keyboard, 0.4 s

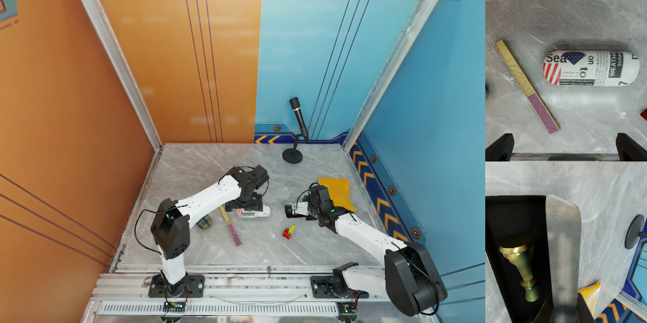R 282 802 442, -4 76 65, -5 -65 76, 16. L 4 741 389, 1 99 13, 100 -1 2, 92. Camera 880, 0 76 65, 100 0 0

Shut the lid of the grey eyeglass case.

R> f1 z28
